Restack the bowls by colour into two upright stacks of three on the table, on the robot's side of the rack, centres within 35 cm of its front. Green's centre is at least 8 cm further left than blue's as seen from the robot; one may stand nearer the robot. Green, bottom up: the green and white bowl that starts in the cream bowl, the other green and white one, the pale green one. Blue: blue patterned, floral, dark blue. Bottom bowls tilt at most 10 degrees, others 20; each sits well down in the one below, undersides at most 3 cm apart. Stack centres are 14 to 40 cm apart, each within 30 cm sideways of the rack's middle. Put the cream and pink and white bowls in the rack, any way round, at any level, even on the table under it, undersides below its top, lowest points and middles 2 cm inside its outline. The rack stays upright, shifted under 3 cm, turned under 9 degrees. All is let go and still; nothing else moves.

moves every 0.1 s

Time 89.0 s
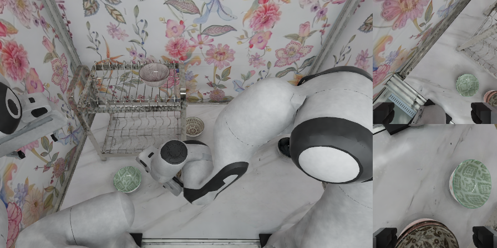C551 R470690338472594519424466555076e558564305 L396627332500600500577500564079e457577229

R463509499500495500500
R468507499501495500500
R470505498501495499500
R473503498501496499500
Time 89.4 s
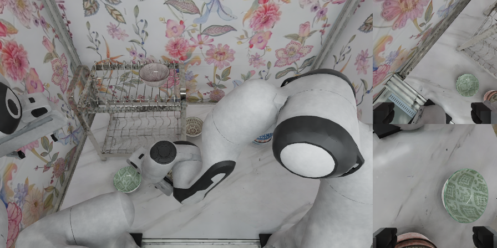C551 R462692338471594517421466551076e554568308 L396627332500600500577500564079e457577229

R476502497501497499500
R479501498501497499500
R482501498
R483501498
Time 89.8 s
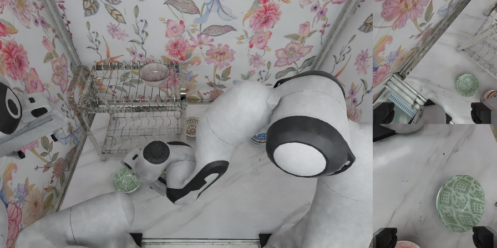C551 R458692338471594516420466550076e551570310 L396627332500600500577500564079e457577229

R483501498502498500500
R483501498
R486501499
R489501500
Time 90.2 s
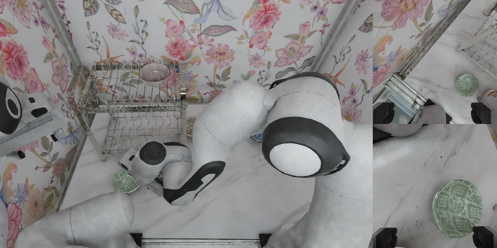C551 R455693337470594516420466549076e550570310 L396627332500600500577500564079e457577229

R492501501
R493500501
R494500501
R494500501
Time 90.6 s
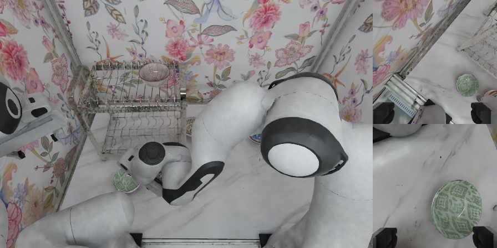C551 R454693337470594516419466548076e550571310 L396627332500600500577500564079e457577229

R494500501
R496500500
R498500500
hold
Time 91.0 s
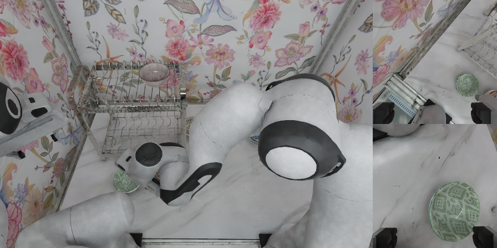C551 R453693337470594517419466547076e549571309 L396627332500600500577500564079e457577229

hold
hold
hold
hold
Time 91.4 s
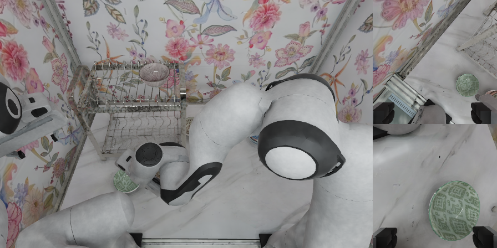C551 R453693337471594517419466547076e548571309 L396627332500600500577500564079e457577229

hold
R498511501
R495522502
R493533503
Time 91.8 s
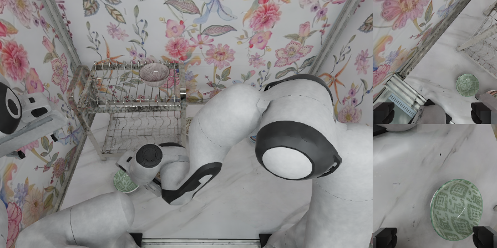C551 R453695338471594518419466548076e547573310 L396627332500600500577500564079e457577229

R489539503
R488538502
R488535502
R489525501
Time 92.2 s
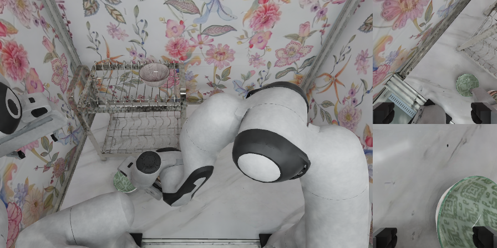C551 R452707339472594518419467548076e540579312 L396627332500600500577500564079e457577229

R491516501
R492507501
R494501501
R495498500
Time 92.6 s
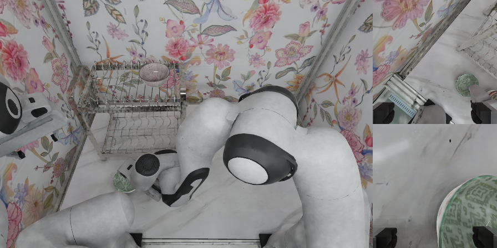C551 R451710339472594518418467548076e537582312 L396627332500600500577500564079e457577229

R496497500
R497498499499499502460
R498499499499499501460
R499499499499500501460
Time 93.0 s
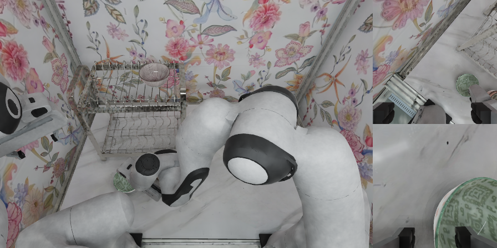C551 R450710339471594517419466548029e537582312 L396627332500600500577500564079e457577229

R499500500499500501460
R500500500499500500482
R501501500500500500495
R501500500500500500495
R501500500500500500495
R501488500
R501475500
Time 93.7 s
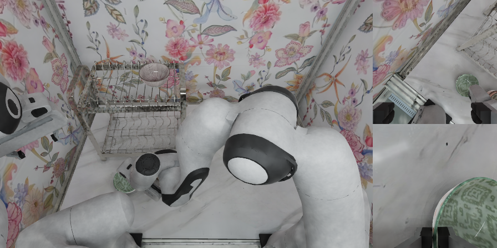C551 R449709339470594517419466548005e538581313 L396627332500600500577500564079e457577229

R507455503500502500495
R514437508500503499495
R532429515501506498495
R549430518502507498495
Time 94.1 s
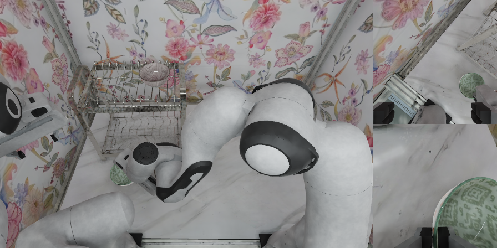C551 R449696342469594517422465552005e545576313 L396627332500600500577500564079e457577229

R548449511502505497495
R552463506502505497495
R552472502501505496495
R552475501500506497495
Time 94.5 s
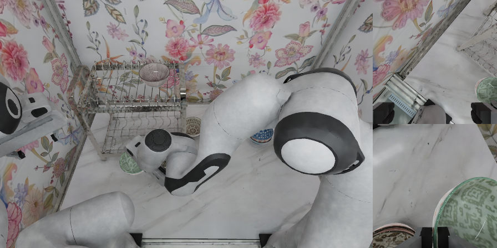C551 R460686347470593520426465557005e556567309 L396627332500600500577500564079e457577229

R556482498501506497495
R559488495501506497495
R558494491501506498495
R546495490501505499495
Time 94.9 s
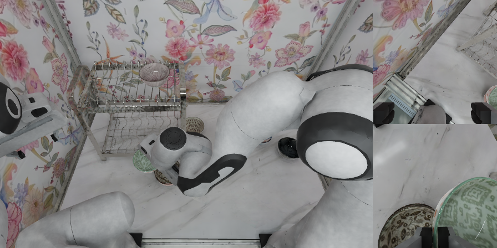C551 R473685347474594521428467561005e562563305 L396627332500600500577500564079e457577229

R540496491501505500495
R534496492502505500495
R531496493502504500495
R529496494502504500495
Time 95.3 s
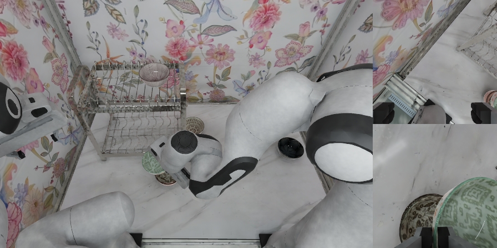C551 R481687346475594521431467564005e565561303 L396627332500600500577500564079e457577229

R525495493502503500495
R522494493502503500495
R520493493502503500495
R519493493502502500495
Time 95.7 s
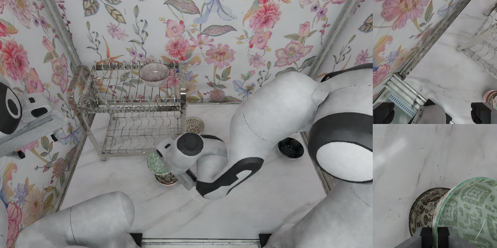C551 R485688346476595522433467566005e566561303 L396627332500600500577500564079e457577229

R519493493
R518492493502502500495
R515491493
R512490493
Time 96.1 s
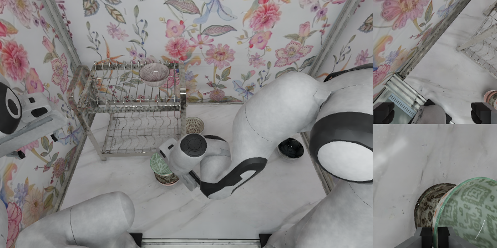C551 R487689345476595522433468567005e567561302 L396627332500600500577500564079e457577229

R510490493
R509490494
R508491495
R506492497
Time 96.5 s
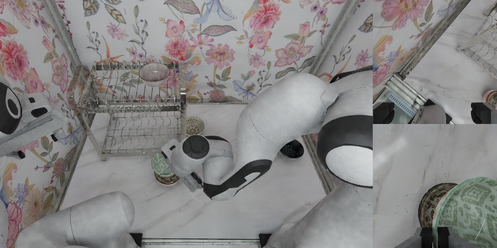C551 R489687344476594523434467567005e568560300 L396627332500600500577500564079e457577229

R503495499
R501498500
hold
R499503501
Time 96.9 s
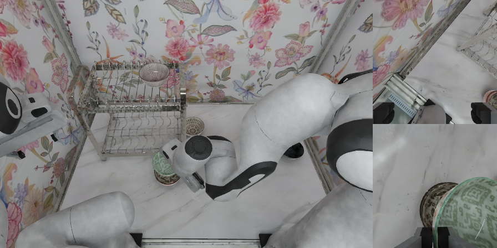C551 R490686343476594524434466567005e570559298 L396627332500600500577500564079e457577229

R499503501
R499503501
R498503501
R498503501
R498503501
R498503501
R498503501
R498502501
R497502501
R497501502
R497500502
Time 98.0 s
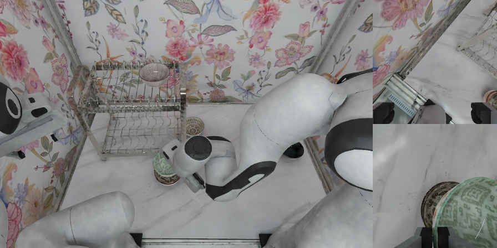C551 R490686343476594524434466567005e569559299 L396627332500600500577500564079e457577229

R497500502
R498500501
hold
hold
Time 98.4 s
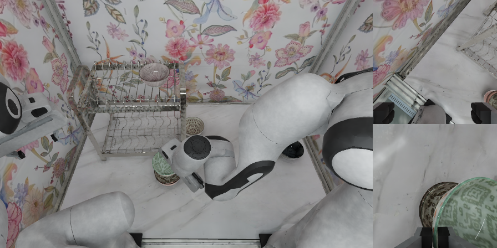C551 R490687344476594524434466567005e569559300 L396627332500600500577500564079e457577229

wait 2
R500510500500500501495
R501521501500500502495
R501531502499500504495
R499538503497500505495
